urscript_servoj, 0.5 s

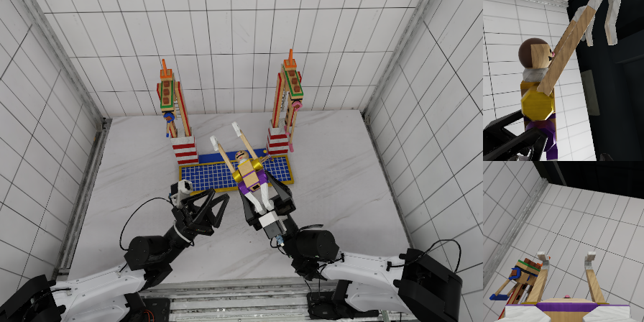R joints 60 69 25 82 16 -45, 209 -44 377, 62 51 59, 29 -85 43, 67. L joints -53 62 20 75 1 -101, 190 42 356, 49 -69 53, -16 53 83, 47. Camera -99 -2 933, 55 -2 -83, -4 -100 0
servoj([1.0401, 1.2053, 0.4379, 1.4371, 0.2749, -0.7773]) # right
rq_move(74) # right
servoj([-0.9328, 1.0774, 0.3424, 1.3013, 0.0114, -1.7553]) # left
rq_move(128) # left

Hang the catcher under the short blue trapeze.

servoj([1.0352, 1.2013, 0.4387, 1.4403, 0.2479, -0.7773]) # right
rq_move(185) # right
servoj([-1.0960, 0.8664, 0.2821, 0.9491, -0.0068, -1.4548]) # left
rq_move(125) # left
